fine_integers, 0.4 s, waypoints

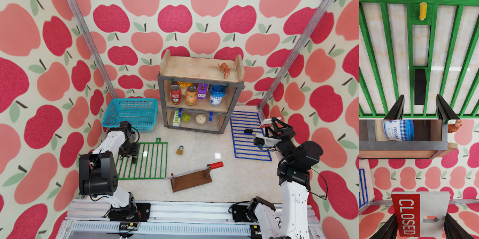R 307 -342 341, 98 19 2, -2 1 100, 61. L 272 340 56, 1 -1 -100, 4 -100 1, 41. Camera -94 55 867, 62 1 -78, 2 -100 0
30651,-34159,34107,10957,13387,13485,6096,27228,33974,5574,31297,592,187,4143

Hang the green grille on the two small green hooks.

30650,-34159,34119,10955,13386,13484,2041,27200,33903,3563,31322,586,387,4146
